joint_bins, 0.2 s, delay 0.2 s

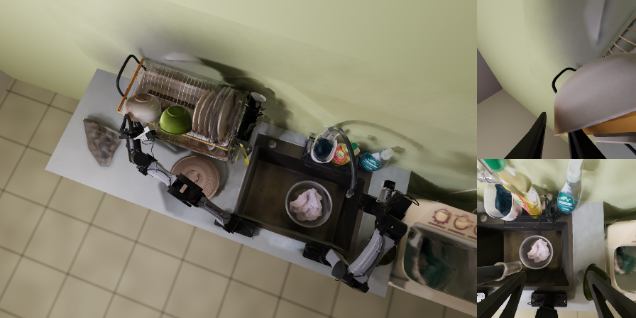R joints -13 77 100 -85 -6 -12, 276 -274 318, 45 1 -89, 0 -100 -1, 92. L joints 76 137 108 66 45 38, 272 793 354, 84 36 41, 50 -22 -84, 32. Camera -6 209 1535, 21 7 -97, 33 -94 0

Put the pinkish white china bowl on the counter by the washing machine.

128 128 128 128 128 128 255 128 128 128 128 128 128 88
